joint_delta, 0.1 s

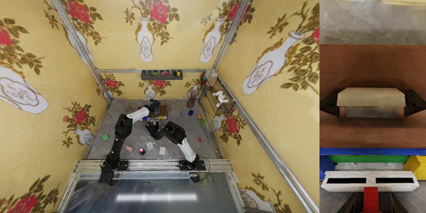R joints 52 128 61 31 42 26, 391 15 18, 90 5 -43, 7 -100 1, 49. L joints -37 132 108 -36 -25 -36, 489 25 97, 63 6 -77, 10 -100 0, 94. Camera -134 -53 893, 65 0 -76, 0 -100 -1

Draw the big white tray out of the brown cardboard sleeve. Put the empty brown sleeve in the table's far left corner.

R494500503507484495499 L505502501511503513500
